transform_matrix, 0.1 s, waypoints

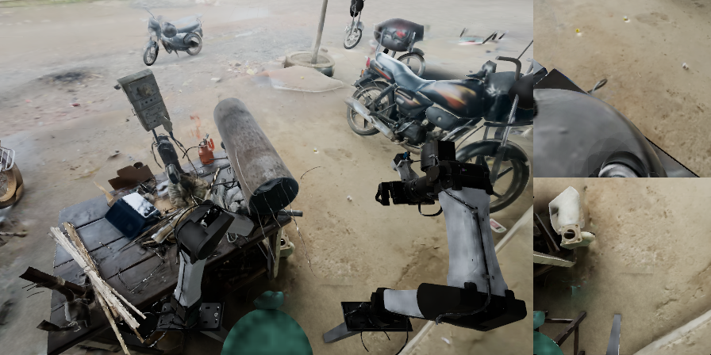R 273 -347 302, 44 3 -90, 3 -100 -2, 95. L 430 31 45, 80 -29 -52, -33 -94 1, 29. Camera -124 41 850, 66 1 -75, 0 -100 -2
right matrix: 0.897 0.031 0.440 0.273 0.020 -0.999 0.030 -0.347 0.441 -0.019 -0.897 0.302; gripper: 0.095
left matrix: 0.494 -0.331 0.804 0.430 -0.160 -0.944 -0.290 0.031 0.855 0.015 -0.519 0.045; gripper: 0.029

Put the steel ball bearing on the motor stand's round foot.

right matrix: 0.897 0.032 0.440 0.273 0.020 -0.999 0.031 -0.347 0.441 -0.019 -0.897 0.303
left matrix: 0.505 -0.346 0.791 0.426 -0.165 -0.938 -0.305 0.030 0.848 0.024 -0.530 0.052; gripper: 0.022
